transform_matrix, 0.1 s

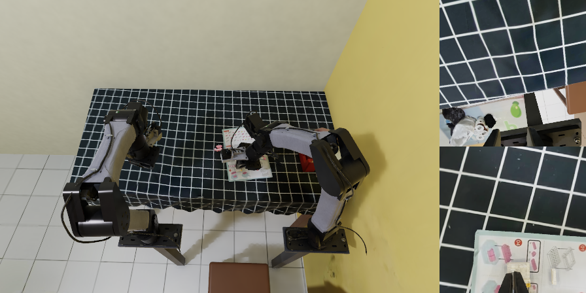R 255 -21 41, -8 47 -88, 98 21 2, 3. L 201 293 137, -1 0 -100, -25 -97 0, 25. Camera -174 30 879, 52 2 -85, 3 -100 -1
right matrix: -0.194 0.978 -0.080 0.255 0.860 0.209 0.466 -0.021 0.472 0.022 -0.881 0.041; gripper: 0.003
left matrix: 0.967 -0.254 -0.009 0.201 -0.254 -0.967 0.002 0.293 -0.010 0.000 -1.000 0.137; gripper: 0.025

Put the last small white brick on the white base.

right matrix: -0.178 0.978 -0.112 0.251 0.870 0.209 0.447 -0.024 0.461 -0.018 -0.887 0.026; gripper: 0.001
left matrix: 0.967 -0.254 -0.009 0.201 -0.254 -0.967 0.002 0.292 -0.009 0.000 -1.000 0.137; gripper: 0.026
